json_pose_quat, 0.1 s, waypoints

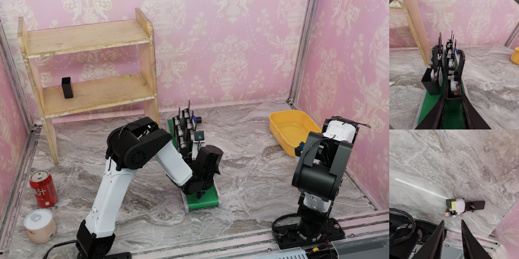R 114 -385 69, 14 1 -99, 41 -91 5, 31. L 329 -43 81, 97 -10 -24, -10 -100 1, 28. Camera -587 152 852, 80 -16 -58, -20 -98 0
{"right": {"position": [0.114, -0.385, 0.069], "rotation": [0.008, 0.975, 0.211, 0.071], "gripper": 0.031}, "left": {"position": [0.329, -0.043, 0.081], "rotation": [0.034, 0.786, -0.036, 0.616], "gripper": 0.028}}

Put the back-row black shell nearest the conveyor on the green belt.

{"right": {"position": [0.113, -0.385, 0.068], "rotation": [0.009, 0.975, 0.211, 0.068]}, "left": {"position": [0.328, -0.041, 0.078], "rotation": [0.023, 0.788, -0.039, 0.614], "gripper": 0.022}}
